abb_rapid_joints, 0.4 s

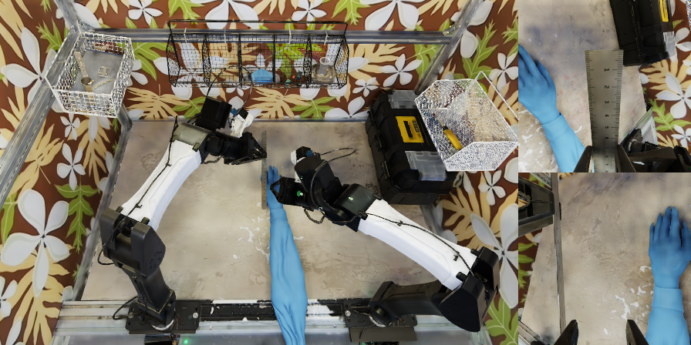R joints 46 78 68 -31 1 46, 281 -18 244, 54 53 -66, 16 -83 -53, 36. L joints -23 101 101 -51 38 -28, 367 30 280, 20 -76 -62, -25 -65 71, 18. Camera -118 50 943, 54 -2 -84, -1 -100 1
T_ROB_R: MoveAbsJ [45.5,77.8,68.4,-31.0,1.2,46.3], vmax, fine, tool0;
T_ROB_R: g_MoveTo 35.8;
T_ROB_L: MoveAbsJ [-23.3,101.1,100.6,-51.3,38.1,-28.0], vmax, fine, tool0;
T_ROB_L: g_MoveTo 18.2;

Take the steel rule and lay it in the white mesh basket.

T_ROB_R: MoveAbsJ [46.4,75.8,69.2,-23.9,4.0,46.9], vmax, fine, tool0;
T_ROB_R: g_MoveTo 37.2;
T_ROB_L: g_MoveTo 12.9;
